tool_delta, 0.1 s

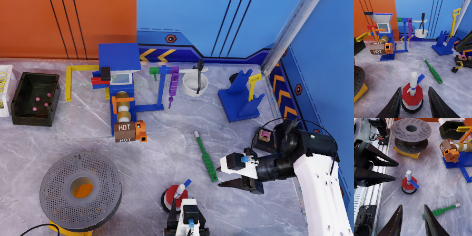R 203 630 211, -75 66 0, -4 -5 100, 35. L 110 673 153, -1 26 97, 100 -5 2, 45. Camera 847, 12 85 51, 99 -14 0

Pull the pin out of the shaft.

R503492500504501505501 L491494502502509507499
